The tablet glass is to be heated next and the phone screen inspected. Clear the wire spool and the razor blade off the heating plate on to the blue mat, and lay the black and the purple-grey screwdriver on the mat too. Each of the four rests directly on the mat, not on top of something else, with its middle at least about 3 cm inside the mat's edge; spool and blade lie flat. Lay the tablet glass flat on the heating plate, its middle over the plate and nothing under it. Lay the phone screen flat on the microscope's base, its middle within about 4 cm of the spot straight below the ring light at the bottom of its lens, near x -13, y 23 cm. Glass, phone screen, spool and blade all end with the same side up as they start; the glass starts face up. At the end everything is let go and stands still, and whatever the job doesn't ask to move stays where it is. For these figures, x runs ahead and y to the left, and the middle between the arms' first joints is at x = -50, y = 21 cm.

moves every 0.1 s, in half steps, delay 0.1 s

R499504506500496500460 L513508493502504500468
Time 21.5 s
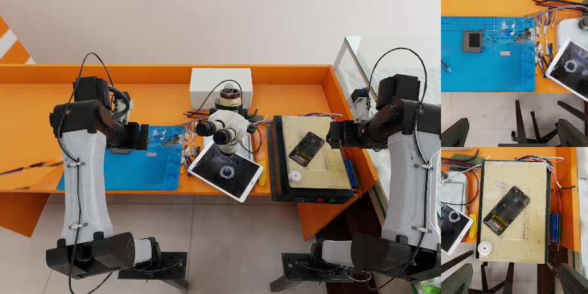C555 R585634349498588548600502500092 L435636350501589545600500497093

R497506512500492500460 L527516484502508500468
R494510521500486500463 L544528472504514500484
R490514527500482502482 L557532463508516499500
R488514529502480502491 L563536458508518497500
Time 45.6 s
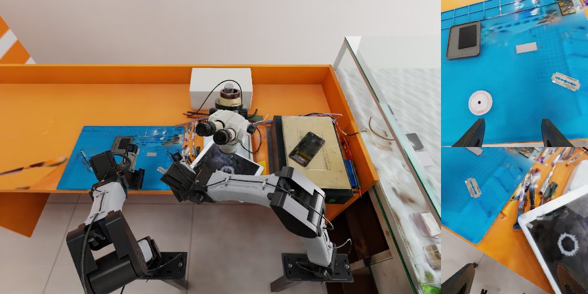C555 R473691347481577560586483548088 L420692356496576565597518486060

R583436487521538516500 L546464496519504531500
R558434495520530518500 L524462502518500525500
R562436497520532518500 L520464500518498525481
R574442494521532514500 L528464500518498525481
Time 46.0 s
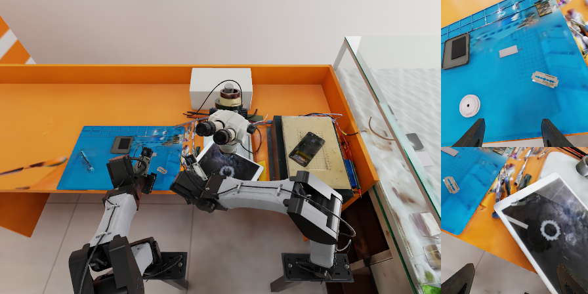C555 R484688344488573567592483535088 L429691354491572569593531480052

R587442486521536514500 L542464496520502526490
R564444494519530514500 L522462502520496520500
R564440500522530518500 L516462503520494520500
R574442500521532516500 L522462502522496522500
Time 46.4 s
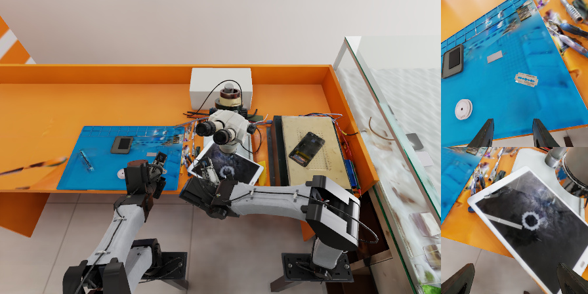C555 R495685341496569572596482522088 L438691352489569572587541474042

R590442496521536516500 L536464499522500524500
R564444502521528516500 L518464502520496518500
R565444508522530518500 L514462501521494516500
R575446512519532514500 L520462500523496516500
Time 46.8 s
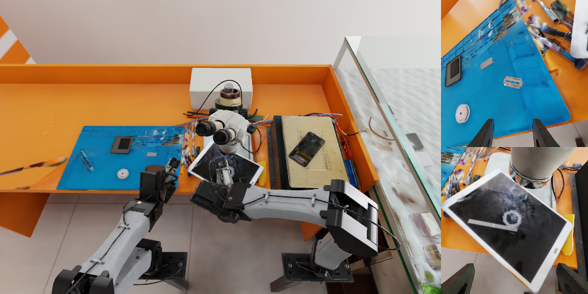C555 R506682339504565576598483509088 L446692350486565575581551470042

R592442514521536516500 L534462497526498518500
R568446516519528516500 L518462502521494512500
R572446524519530516500 L516462501523492512500
R581448529517534513500 L522464498523496514500
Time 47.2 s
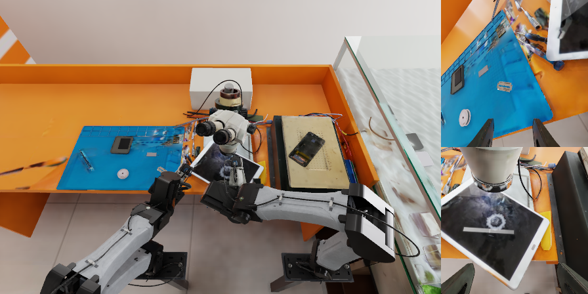C555 R516678340511562578599486497088 L453691347485560579573560468042

R595444532517538513500 L534468493523500516500
R571450526517530513500 L518464500523494510500
R571452528515530513500 L520466500523494510500
R579454531513532509500 L528468496525496510500
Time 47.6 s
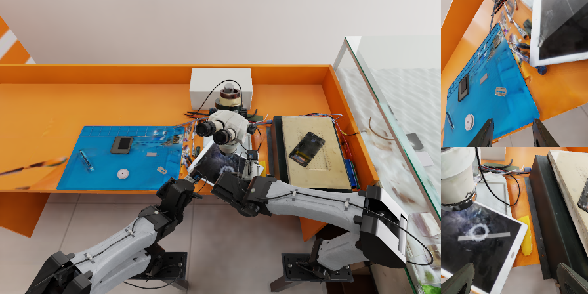C555 R526674343520560577598487484088 L459691345486555583566567467042

R594450538513536509500 L537470491525500514500
R569454528515528511500 L520468496523496508500
R569456528515528511500 L522466496525496508500
R577458531513532509500 L530470493525500508500
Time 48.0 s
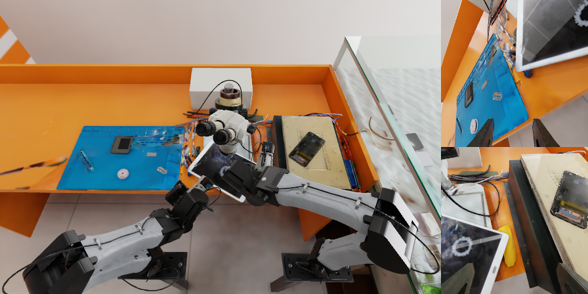C555 R537671347530560574595489471088 L465692342486549586556575466042

R592456538513536509500 L541470488527504510500
R567458528513528509500 L524472496523498506500
R563460529515526509500 L524472494524498504500
R569462534515528509500 L533470491526500504500
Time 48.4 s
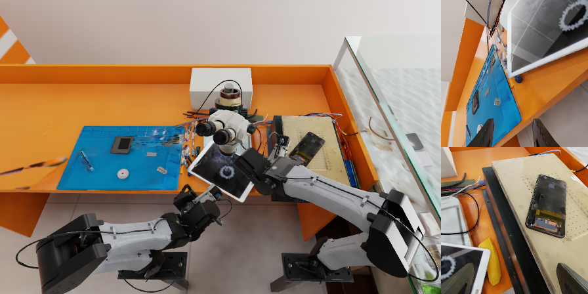C555 R548670352541560569589490456088 L472693339488543590546582467042

R584462543515534509500 L543476486527504508500
R561464531513524509500 L528472496524500502500
R557474531513522509500 L538470493528502502500
R559484535513524509500 L553476485531508507500
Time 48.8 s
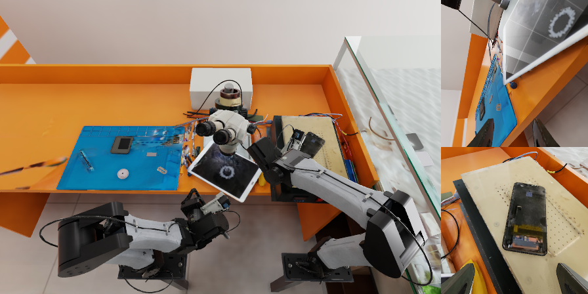C555 R560670357550559563581493442088 L479694336492534594537588471042

R555486529511522507500 L545480486525506510500
R538498517506514503500 L551478486527506512500
R523504512506508501500 L571476486531510511500
R519502506504506502500 L563474490525506506500
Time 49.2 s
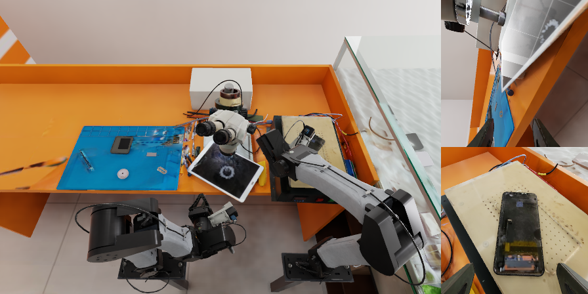C555 R566670361553559561576499435088 L487698331499525597525594476042

R518500502 L564476492523506514500
R514492501 L576478491525506512500
R512490501504504500500 L566480492521504512500
R512490501504504500500 L560484497520500518500
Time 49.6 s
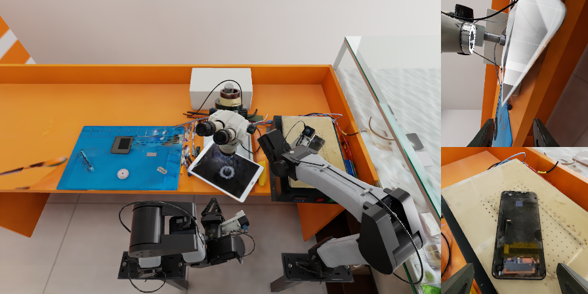C555 R566671361553559560576498435088 L496700329504518598513598482042

R512490501506504499500 L562482501519498512500
R512490501506504499500 L564484500517500513500
R512490501504504500500 L554486501515498513500
R512488501504504500500 L544486502513496515500
